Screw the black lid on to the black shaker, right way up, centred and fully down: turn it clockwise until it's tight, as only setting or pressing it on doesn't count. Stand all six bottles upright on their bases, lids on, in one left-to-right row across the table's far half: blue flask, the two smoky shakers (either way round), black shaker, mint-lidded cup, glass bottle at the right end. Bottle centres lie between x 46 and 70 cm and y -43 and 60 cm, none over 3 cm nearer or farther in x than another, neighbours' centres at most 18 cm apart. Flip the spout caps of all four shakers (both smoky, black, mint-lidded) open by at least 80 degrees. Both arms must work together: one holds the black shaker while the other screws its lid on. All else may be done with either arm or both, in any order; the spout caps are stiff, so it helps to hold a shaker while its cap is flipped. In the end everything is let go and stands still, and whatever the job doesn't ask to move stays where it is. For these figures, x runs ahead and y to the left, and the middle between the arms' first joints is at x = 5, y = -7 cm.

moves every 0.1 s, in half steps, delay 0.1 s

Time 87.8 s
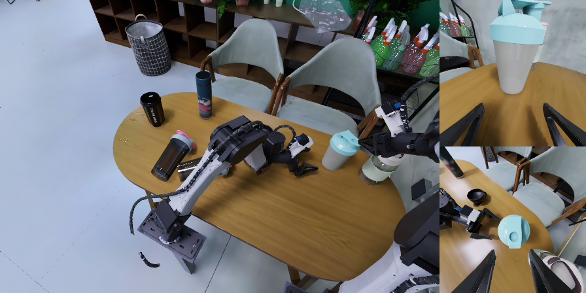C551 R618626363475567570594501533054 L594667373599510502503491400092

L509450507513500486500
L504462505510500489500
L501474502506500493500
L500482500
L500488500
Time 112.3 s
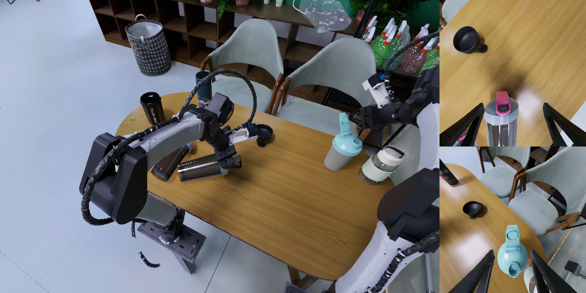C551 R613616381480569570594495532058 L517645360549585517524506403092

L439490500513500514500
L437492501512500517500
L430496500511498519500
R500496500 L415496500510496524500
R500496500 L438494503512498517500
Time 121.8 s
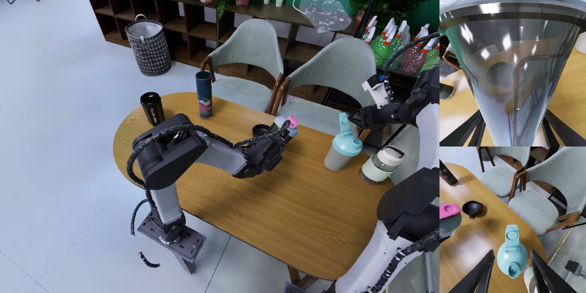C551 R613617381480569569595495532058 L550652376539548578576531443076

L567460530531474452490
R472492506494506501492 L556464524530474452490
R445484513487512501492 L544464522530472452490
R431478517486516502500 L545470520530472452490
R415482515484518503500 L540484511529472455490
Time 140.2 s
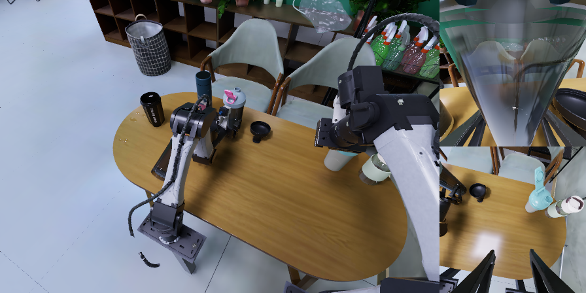C551 R575607346518584551597495475055 L519662427555495583583500445076

L500526496490500502490
L500526496490500502490
L500526496491500504490
L498526496491500504490
L498524496491500504490
L498524496491500504490
L500522496491500504490
L498522496493500503490
L498522496493500503490
L498522496493500503490
L498522496493500503490
L498522496493500503490
L498522496493500503490
L498522496493500503490
L498512496493500503490
L498500496493500503490
L498502496493500503514
L499500498493500503505
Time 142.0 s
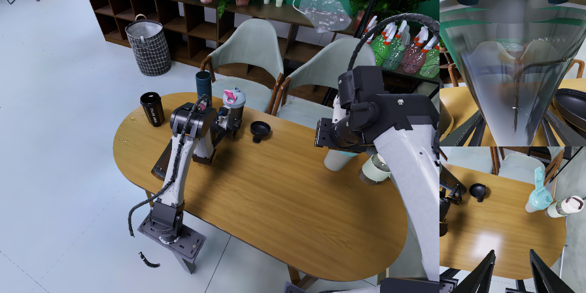C551 R575607346518584551597495475055 L519662427555496583583499445076

hold
L503446512515500495500
L505440511517502493500
L505440511517502493500
L507442510517502493500
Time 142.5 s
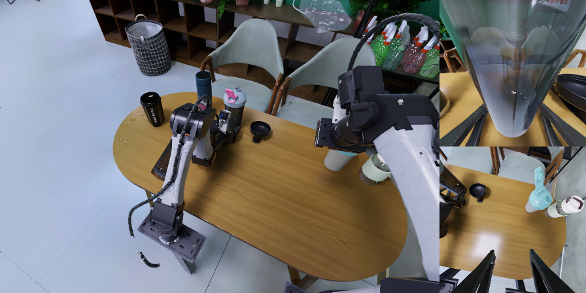C551 R575607346518584551597495475055 L519670425555508583584497445081

L507442510517502493512
L507442510518502492512
L504444509519500494507
L501448508517500495500
L501458506515500495500
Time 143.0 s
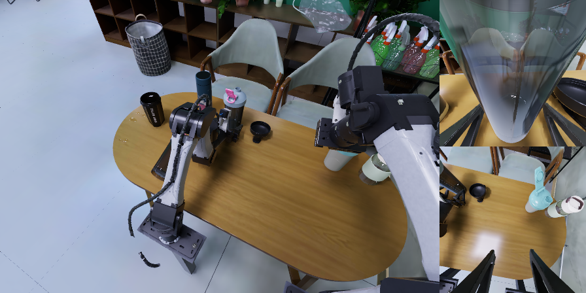C551 R575607346518584551597495475055 L519667426556506583583496444092

L500470504512500497500
L488470488508500499500
L478462470
L466444452
L457436447
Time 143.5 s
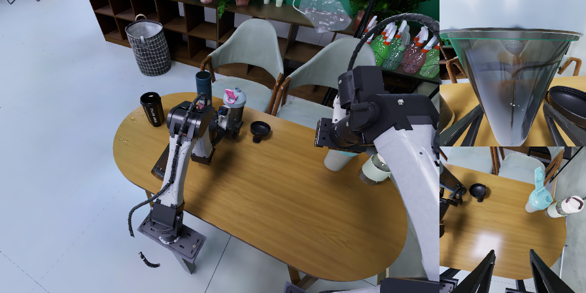C551 R575607346518584551597495475055 L518660424556500583583497444092

L454438439495498504460
L454446435491496508460
L479474437477498517470
L503506442465498524492
L534546448453500531495
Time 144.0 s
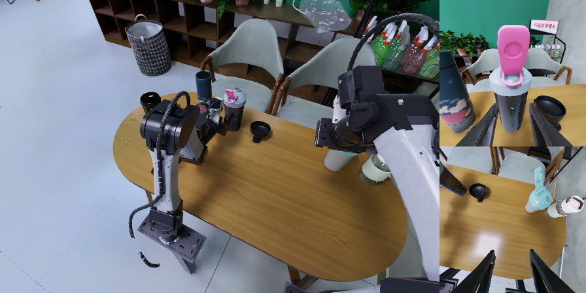C551 R575607346518584551597495475055 L512639412556496583583499444047

L555578446442502536500
L566598450437502540500
L565596459438500542500
L541582474450498535500
L540578476452496536500
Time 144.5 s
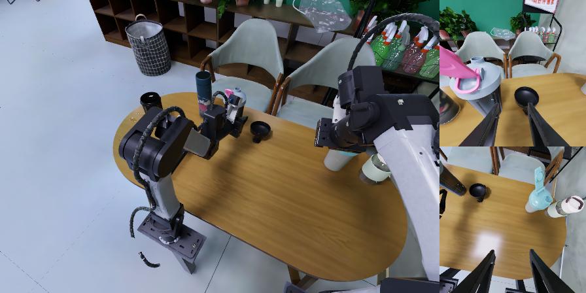C551 R575607346518584551597495475055 L527638403560522577579497439045

L544578477450498537500
L538564482458496533500
L548568479456498534500
L541588480451496538500
L531592482455496537500
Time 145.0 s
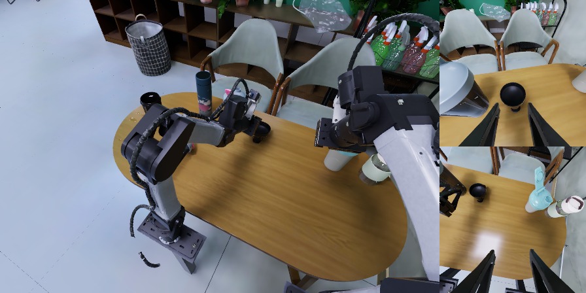C551 R575607346518584551597495475055 L538639401559539571578497437045

L526590480455498537500
L516586482459496535500
L517580488460496535500
L513576484465496530500
L504578485467496529500
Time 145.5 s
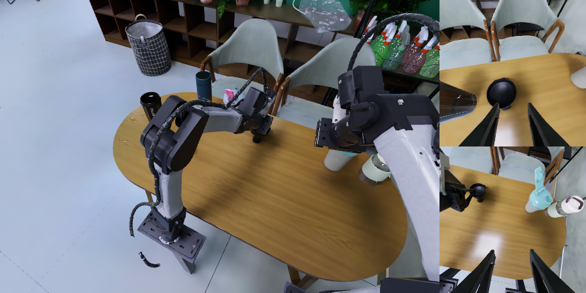C551 R575607346518584551597495475055 L549644402553560560578495437045

L496576486469496529500
L495572489472496527500
L495568489474496526500
L495568489474498526500
L497566488475498524500
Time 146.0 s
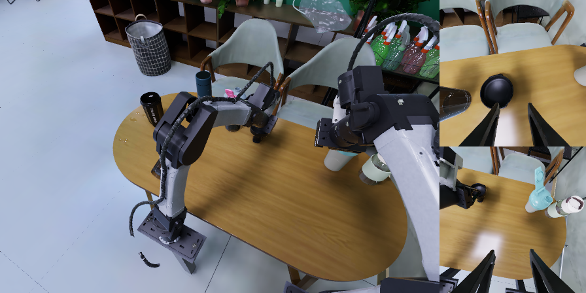C551 R575607346518584551597495475055 L553648403547570553578495438045

L493564488477498523500
L488560483480498519500
L488554483484498518500
L488550483485498515500
L490548487488498514500
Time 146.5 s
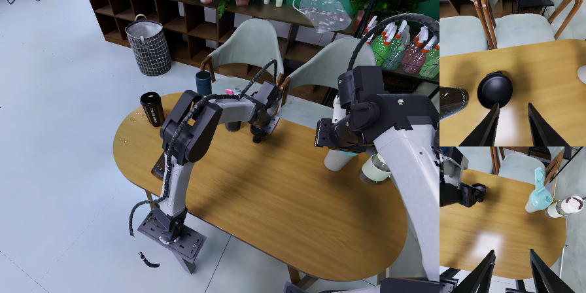C551 R575607346518584551597495475055 L553650403544575549579495438045

L491548489488498514500
L489544490490500513500
L491528493493500509500
L495506498
L499496503
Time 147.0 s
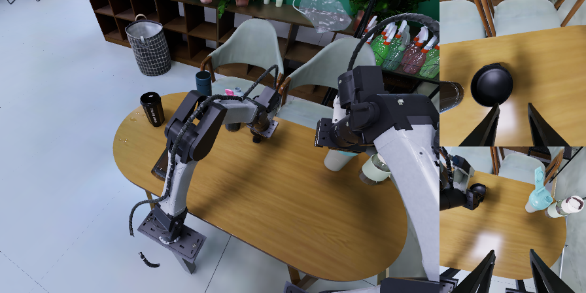C551 R575607346518584551597495475055 L552656401539581545579496439045

L502494504
L501496502
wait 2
L517516519503494497500
L531536537502490495500
L531536537502490495500
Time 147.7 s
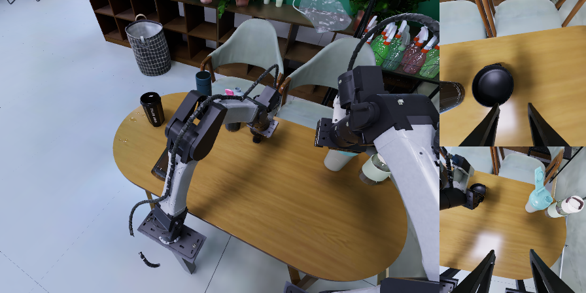C551 R575607346518584551597495475055 L553657402538580546580496440045

L527538532502490495500
L523528527502492495500
L526518530506494493500
L524518526504496494500
L516518517502496495500
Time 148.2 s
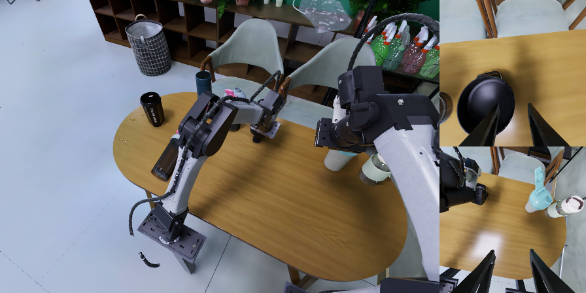C551 R575607346518584551597495475055 L557664408537580547582496443045

L514512513
L511508510
L511506510
L508504509
L508504508
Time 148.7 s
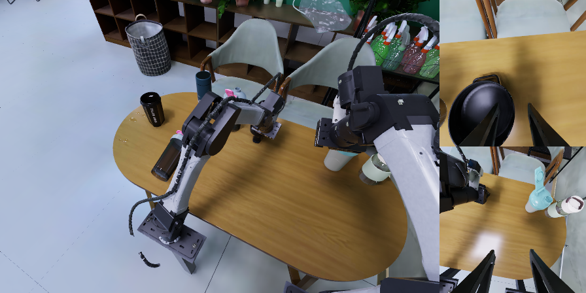C551 R575607346518584551597495475055 L559666409537580548582496444045

L505504507501498497460
L504504505501500497460
L504504505501500497475
L503504503501500497495
L503504503
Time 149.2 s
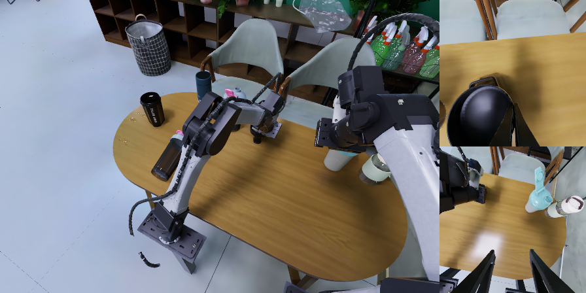C551 R575607346518584551597495475055 L559666410537579548582495444005

L501504502
L499490498
L499474498
L499444498
L499416498
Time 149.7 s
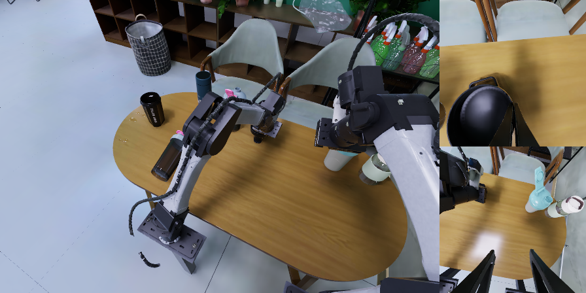C551 R575607346518584551597495475055 L560666410538579549583495444005

L496426495
L492444491
L490460487
L492460491
L495456493
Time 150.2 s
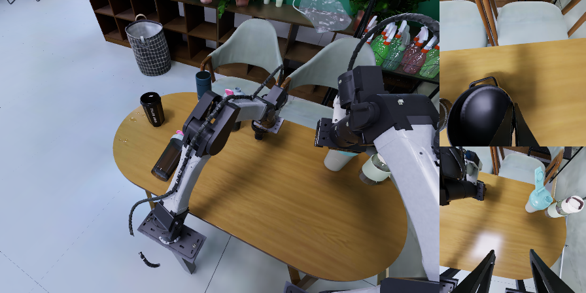C551 R575607346518584551597495475055 L560661411536580547583495444005

L498456496
L500466500
L501484502
hold
L500508500
